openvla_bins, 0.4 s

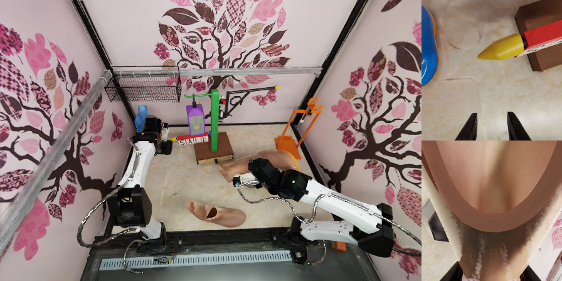R 187 122 752, -15 -18 97, -27 -94 -21, 55. L -226 45 861, 5 20 98, 99 8 -7, 34. Camera 911, 0 -64 -77

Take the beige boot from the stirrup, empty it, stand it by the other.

109 152 132 103 58 164 40 128 128 128 128 128 128 95
